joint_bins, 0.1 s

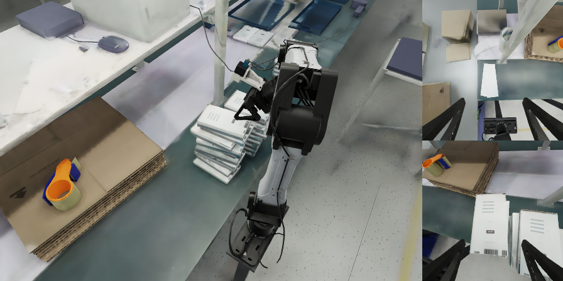R joints -70 94 75 -72 -42 -80, 207 -547 270, 63 24 -74, 21 -97 -13, 95. L joints 13 76 98 -83 7 12, 275 357 423, 50 -2 -87, -2 -100 1, 95. Camera -44 -4 834, 35 -53 -77, -82 -57 1

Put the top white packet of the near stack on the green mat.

128 128 128 128 128 129 255 128 128 128 128 128 128 255
